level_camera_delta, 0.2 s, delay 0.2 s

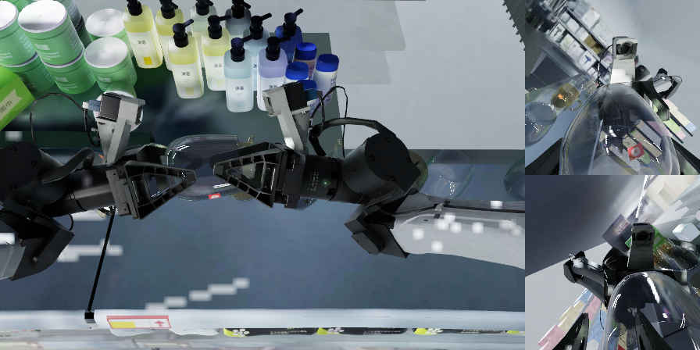R -42 423 251, -97 -24 -1, -19 72 67, 43. L -86 454 265, 98 -12 16, 3 -71 -71, 84. Camera 709, 2 87 49, 100 -2 0

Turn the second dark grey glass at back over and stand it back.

R499501500503500500457 L501500500500500500484
